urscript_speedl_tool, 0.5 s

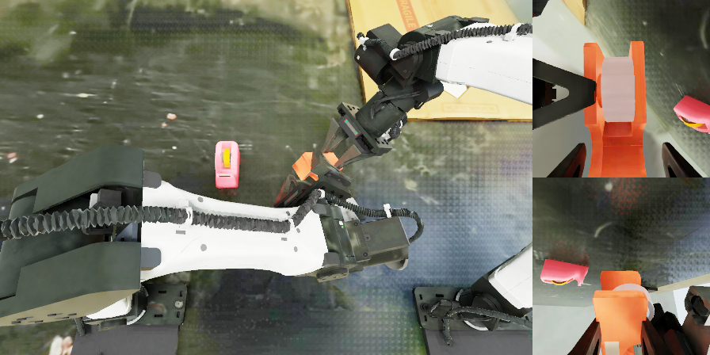R 120 465 274, -57 77 -29, 47 2 -88, 34. L 66 452 247, -9 30 95, -59 76 -29, 68. Camera 595, 0 89 45, 100 0 0

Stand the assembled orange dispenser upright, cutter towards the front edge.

speedl(in_tool([0.000, 0.000, 0.001, 0.00, 0.00, 0.00]), a=5) # right
rq_move(255) # right
speedl(in_tool([0.001, -0.001, 0.001, 0.00, 0.00, 0.00]), a=5) # left
rq_move(67) # left
